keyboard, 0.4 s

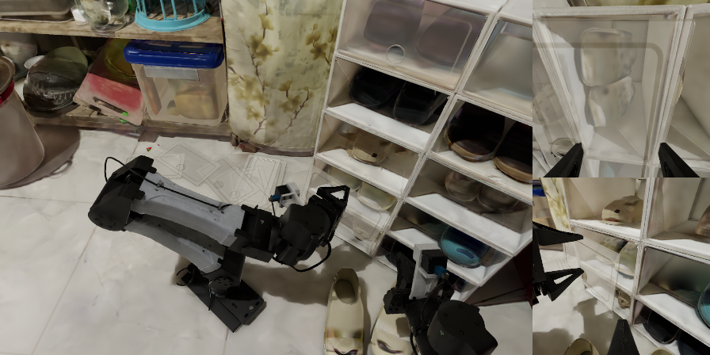R 256 579 313, -5 15 99, 100 0 5, 0. L 162 584 454, 65 17 74, 14 -98 11, 69. Camera 786, 0 74 67, 100 0 0

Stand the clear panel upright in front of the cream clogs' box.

L> d3 f7 w3 i3 q1 l2 x6
